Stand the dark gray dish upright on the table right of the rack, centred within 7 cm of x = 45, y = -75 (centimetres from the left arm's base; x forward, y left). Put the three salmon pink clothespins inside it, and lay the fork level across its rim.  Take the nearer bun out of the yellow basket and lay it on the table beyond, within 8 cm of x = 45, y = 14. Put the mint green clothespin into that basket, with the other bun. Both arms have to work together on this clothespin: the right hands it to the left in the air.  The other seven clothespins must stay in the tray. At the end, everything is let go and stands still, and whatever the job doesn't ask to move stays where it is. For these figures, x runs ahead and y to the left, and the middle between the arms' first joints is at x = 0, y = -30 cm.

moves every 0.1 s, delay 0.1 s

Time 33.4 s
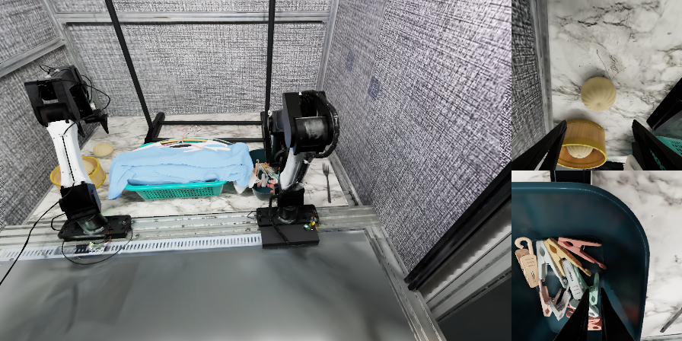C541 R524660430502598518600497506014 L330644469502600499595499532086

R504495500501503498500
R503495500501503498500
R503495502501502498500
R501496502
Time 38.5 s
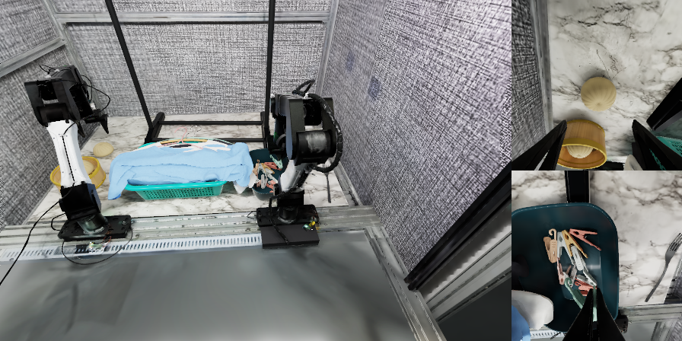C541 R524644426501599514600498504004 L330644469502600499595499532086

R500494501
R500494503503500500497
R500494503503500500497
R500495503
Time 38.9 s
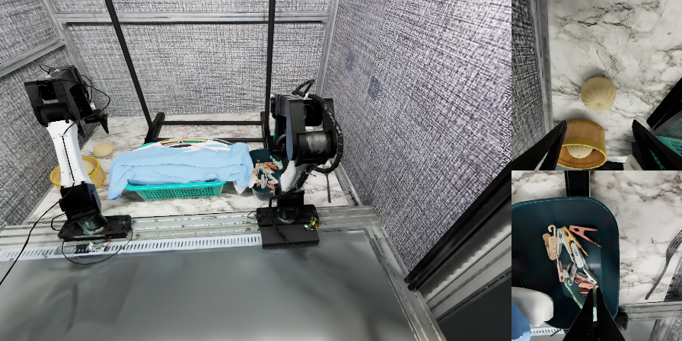C541 R524643425501599515600498504004 L330644469502600500595499532086

R501497503
R501499502
hold
hold
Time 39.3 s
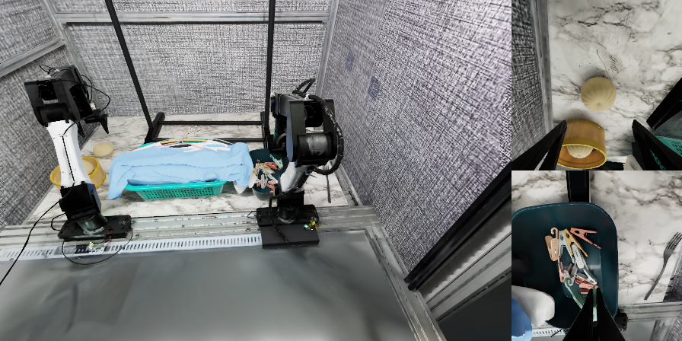C541 R524642426501599516600498504004 L330644469502600499595499532086

R492485501501500503497 L510491495503499498500
R484471502502500506497 L520482490506498496500
R472454502503500510497 L533469484511497494500
R464447499502500514497 L541456486516496493500
R455450496500500516497 L546451487520496492500
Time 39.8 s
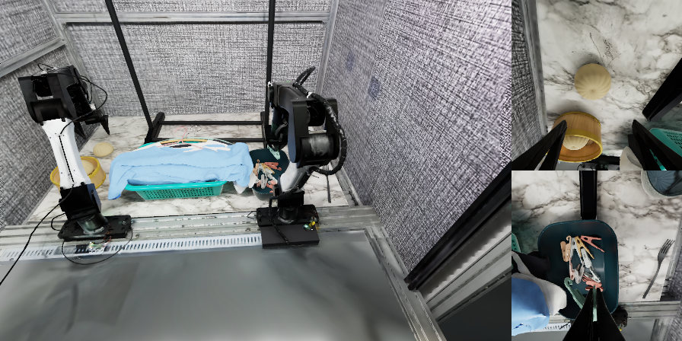C541 R518629430495597523600504506004 L338638462506600503594493533086

R450455494498500518497 L548452488520495490500
R449471494496501516497 L544463490518495490500
R452482496495502515497 L541470493515495490500
R454489499496502513497 L538476494514496491500
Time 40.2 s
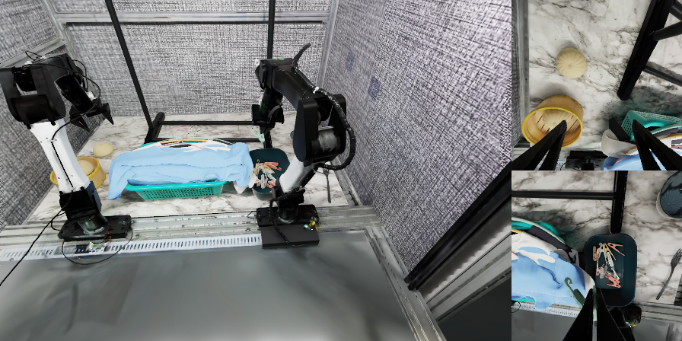C541 R502616430480595525598518509004 L352624455513597520592481534086

R468493500496503510497 L526485499510497493500
R466495504498503510497 L527486498511497493493
R461496507500503511497 L529485496512497492493
R451496510501501512497 L537484491514498491495
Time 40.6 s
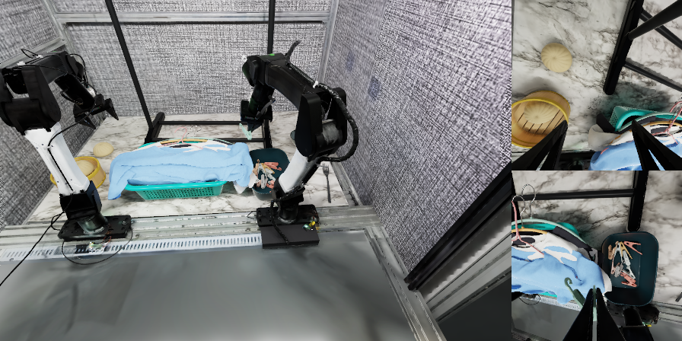C541 R492614429473594523596526508004 L361620451518594528590473534080

R462496511502501510497 L528483497512498493500
R461495513503502511497 L528484499514498493492
R459495514503502511497 L531488499514499492492
R450494514503501512497 L538491493515500490495
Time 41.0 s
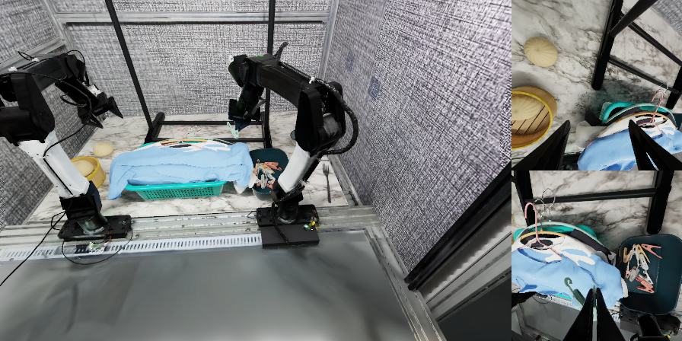C541 R481613430466591524594532508004 L370617447523590538588465531072

R461495513503501510497 L529488498514500492500
R460495513503502511497 L529486501515499492484
R457494513503502512497 L532488501516499491484
R448494514503500513497 L540491495516500490492
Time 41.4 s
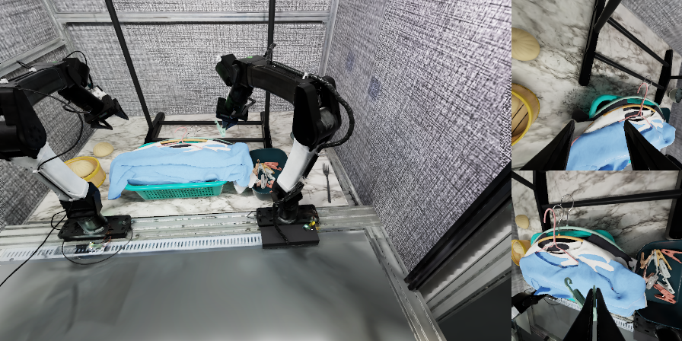C541 R470613432460588525592539509004 L380615442528583548586456526056

R459495513503500510497 L529490499514499492500
R459493513503501511497 L528486502515498492492
R456492513504501512497 L530487502516498491492
R448492514504500513497 L536490497516499491495
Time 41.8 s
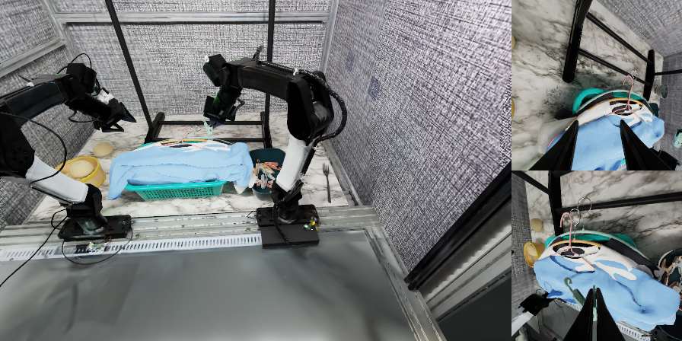C541 R459612434454585526588546509004 L391614438535575556583448519049

R459494512504500511497 L526488501514498493500
R458493513504500511497 L523485504515496493492
R456491513504500512497 L525486504515496492492
R447491514504500513497 L531488498516497492495
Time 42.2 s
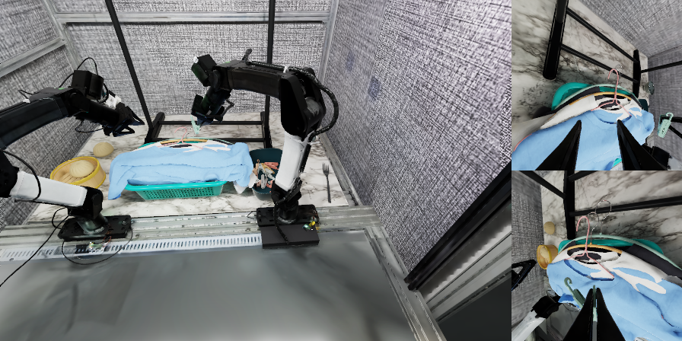C541 R447612436447580527585552511004 L401614433540567563580442511042

R458494512503500511497 L523486502513496493500
R461494511503500510497 L523484504515495492492
R461492511504500511497 L527484503516494491492
R464491510504500510497 L525487501515495492495
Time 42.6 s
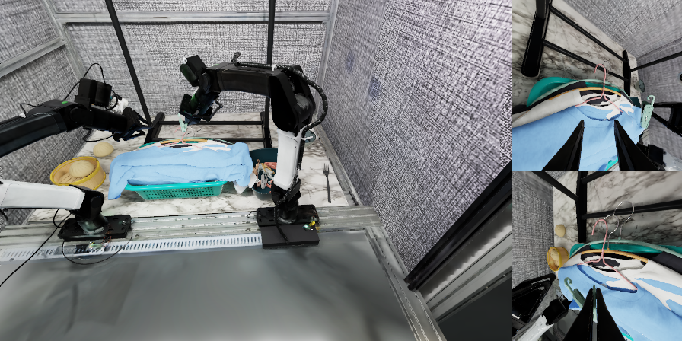C541 R436611439441576528581558511004 L410613429545558568577437504034

R474494508503500508497 L524483501515495491491
R485495507502501505497 L519480505515493490492
R490495507503501504497 L520482504514493491500
R491496506503500504497 L518483504513494491500
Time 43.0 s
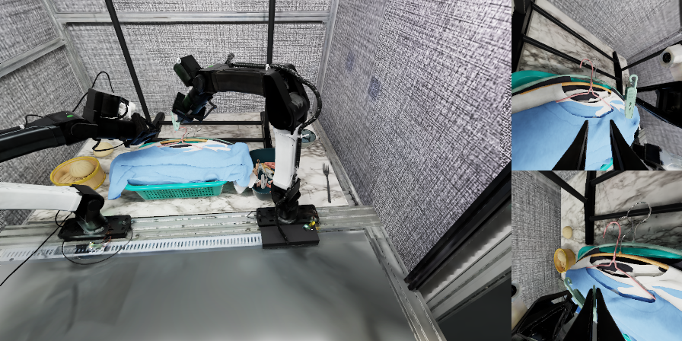C541 R432610439439574529578561512004 L420613425548548573574433495026

R492498505502500503497 L513483506512494492500
R492499505502500503497 L510483507511494492500
R493500504 L509483506509495492500
R495501502 L509484505508496493500
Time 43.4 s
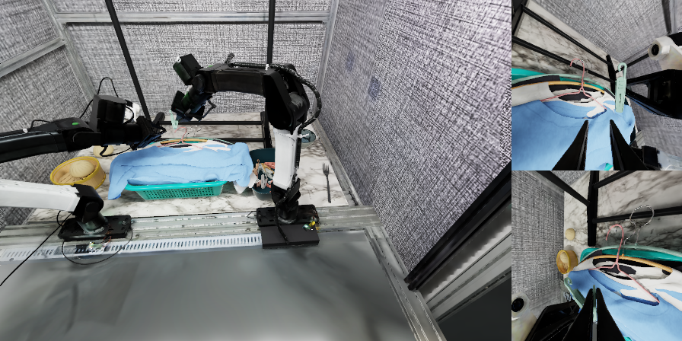C541 R430610440437572530577562512004 L423612425548543576572431492026

R497501501 L509486504508496493500
L509489503507497494500
L509490503507497494500
R501502499 L507490504506497495500
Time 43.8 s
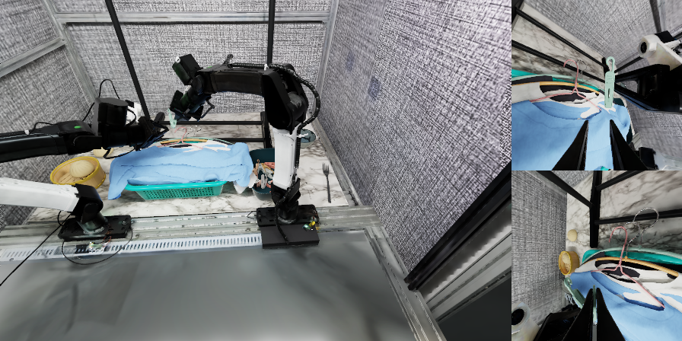C541 R429609441436571530576563513004 L426610424549538578571430490026

R501502499 L505490505505497495500
R501502499 L503491506504497496500
R501502499 L502493506503497496500
R501502499 L502494505503498497500
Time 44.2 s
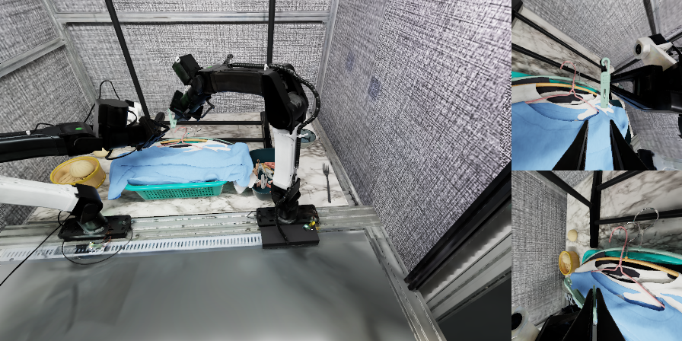C541 R429609441436571530576563513004 L426609424548536580570429489026

R501502499 L503494504502498497500
R501502499 L503495503502499497500
R501502499 L502495502
R501502499 L501496502
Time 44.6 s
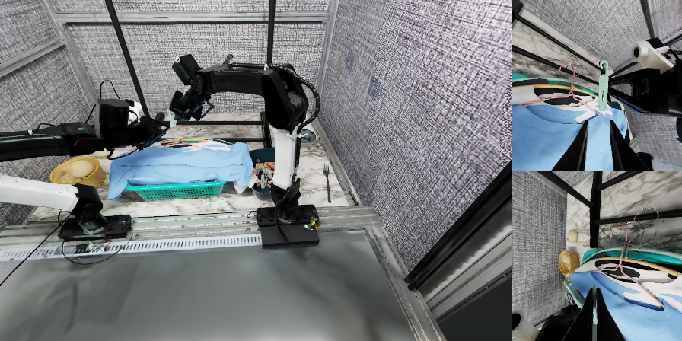C541 R429609441436571530576563513004 L427608425548533581568428489026

R502502499
R502502500
R502502500
R502502500
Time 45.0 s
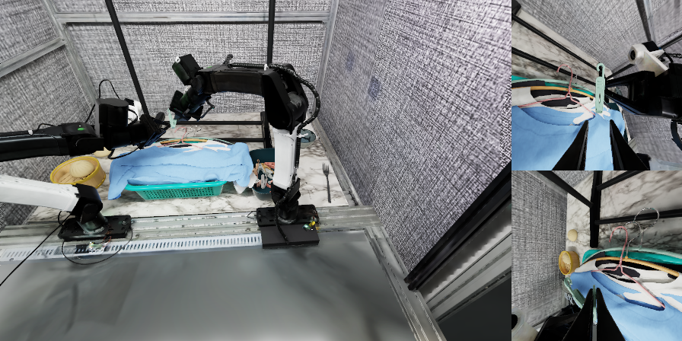C541 R429610441436571530577563513004 L427608425549532581568427488026

R501502500
R501502500
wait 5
L503503505
L506505510
L508504513
L506499511
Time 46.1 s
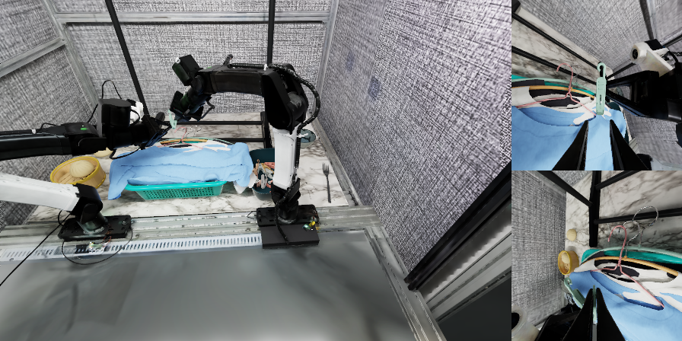C541 R429610441437571530577563513004 L429611427548536580569429491026

L506496510502501498500
L505492509503501498500
L505494510503500498500
L506494510503501499500
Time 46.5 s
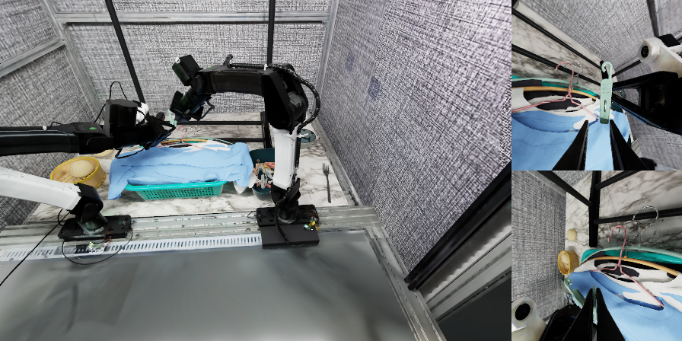C541 R429610441437571530577563513004 L430612429548536580569428491026

L505493511503500499500
L505492510503500499500
L503491508503500499500
R500498499 L501490506504500499500
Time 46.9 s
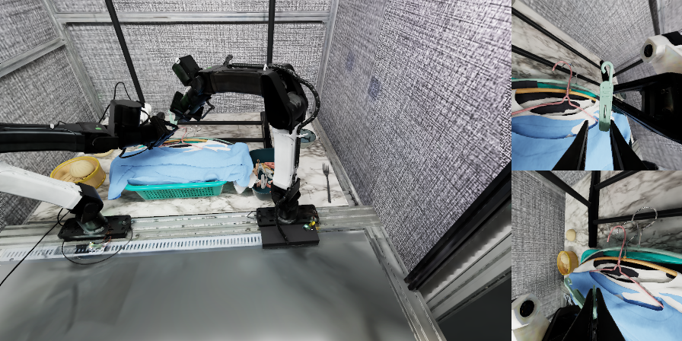C541 R430610441437572530577563512004 L432613431548536580569428491026

R500498499 L500489505504500499500
R500498499 L500489504503500499500
R500498499 L500490504503500499500
R500498499 L500490504503500499500
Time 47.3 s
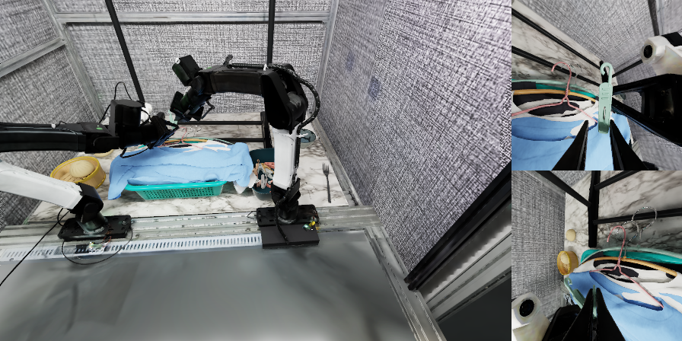C541 R430611441437572530577563512004 L431613432548535580568428490026

L501490503503500499500
L501491502
L501493501
L501496501
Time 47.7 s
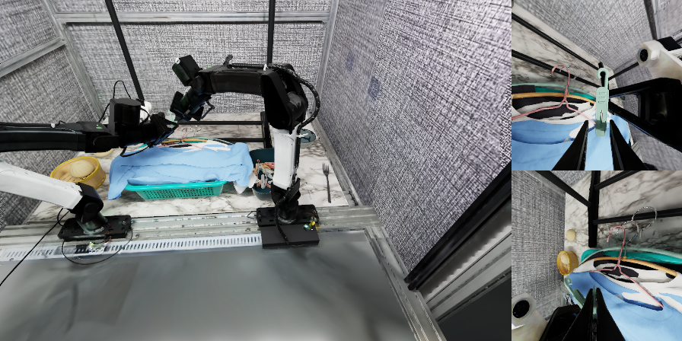C541 R430611441437572530577563512004 L432611432549533581568428489026

hold
hold
hold
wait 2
L500500500500500500474
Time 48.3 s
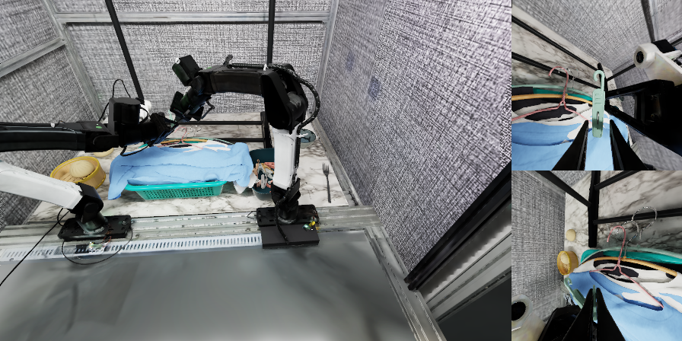C541 R430610441437572530577563512004 L432611432549533581568428488019

L500500500500500500474
L500499500500500500489
L500500500500500500489
L500500500500500500489
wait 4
R500499500500500500514
R500499500500500500509
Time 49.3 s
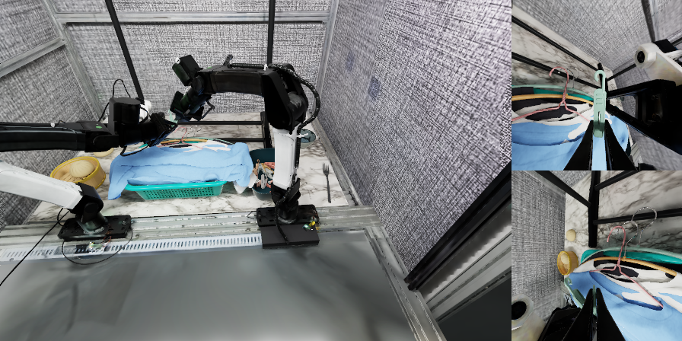C541 R430610441437571530577563512005 L432611432549533581568428488012

R500499500500500500506
hold
hold
hold
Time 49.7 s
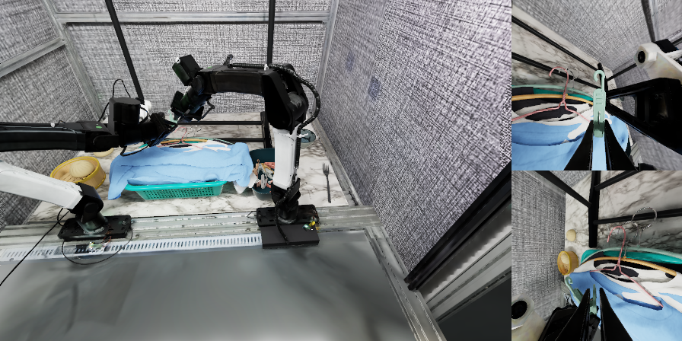C541 R430610441437572530577562512012 L432611432549533581568428488012

hold
R510490495
R520480491
R518480491
R526488492497506500500
R532500494492512498500
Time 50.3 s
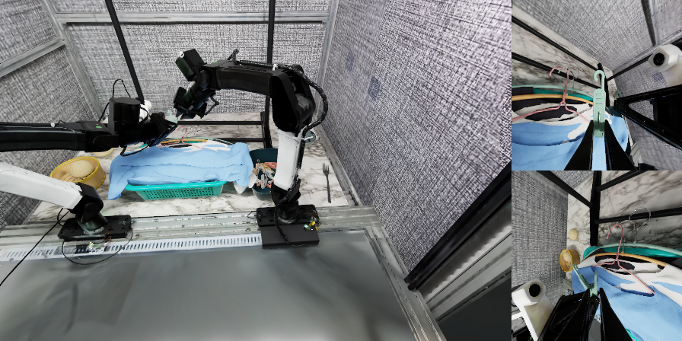C541 R435603437436570531576564513012 L432611432549533581568428488012

R540511494487519497500 L486501498497502504490
R545515493484523496500 L473502496495504508490
R546517494484524496519 L461503492493507512490
R546517495485525496519 L459506486491511515490
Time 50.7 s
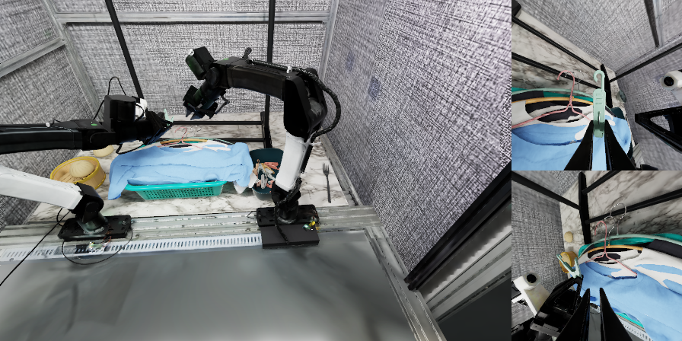C541 R446604434442574532577564492020 L423608434546535582570429491012

R536516497488520496511 L472513484490512515490
R534515497488520496500 L474519481488513516490
R535515497487520496500 L472521479487515517490
R533515498489519496500 L472517481489513514490
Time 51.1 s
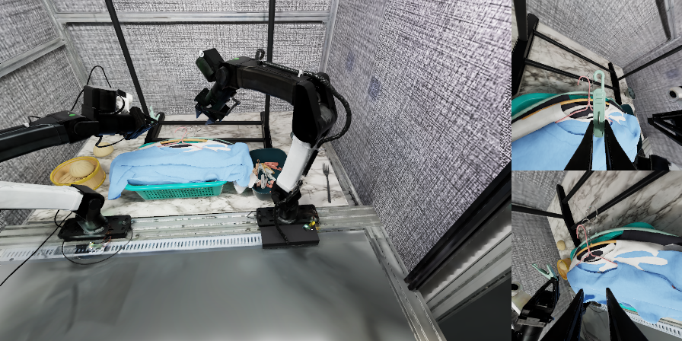C541 R458607432450580533574560469030 L409609433543548576579440493012

R538515496488520496500 L470513480490513514490
R542516494487522496500 L472513477489516514490
R548517493485525496500 L466513478488515515490
R550518491483526495500 L467513477487516515490
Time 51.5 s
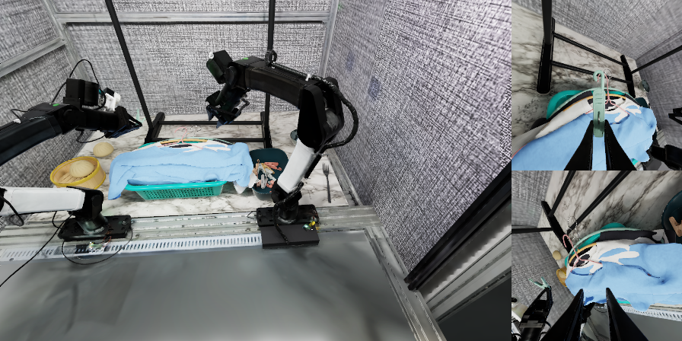C541 R468608431456583534568556452030 L397609432540558571586449494012

R549518490483526495500 L472515476486518514490
R549519489482526495500 L474515475487518513490
R549520487481525495500 L474514475487518512490
R549519486481525496500 L473512475488517512490
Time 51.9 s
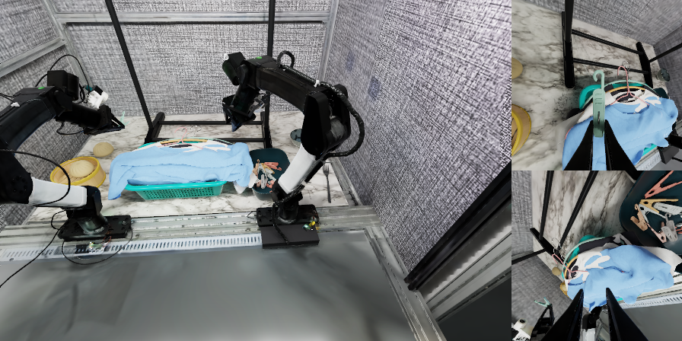C541 R484611429467589531551545427030 L381612429534572560593463492012

R546520485481524496500 L472511476488517512490
R545520483481523496500 L472512476488517511490
R540520483481522497500 L471514476488517511490
R536520483481521497500 L471516476487516512490
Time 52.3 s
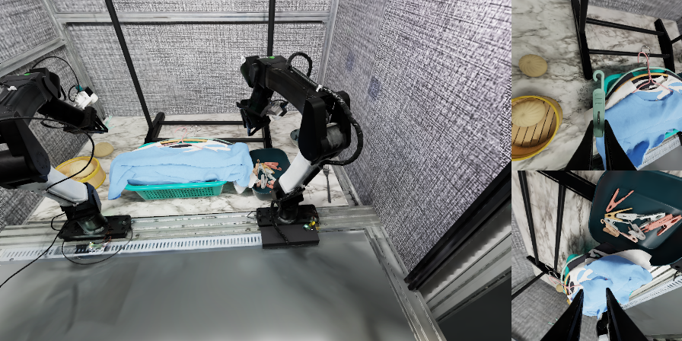C541 R496614427475593526534534412030 L369613426529581551596474487012

R526518484484516498500 L480514479489514509490
R524520483484516498500 L479516479489515509490
R525523483484518498500 L475519479489516508490
R521520485486516498500 L481517481490513506490
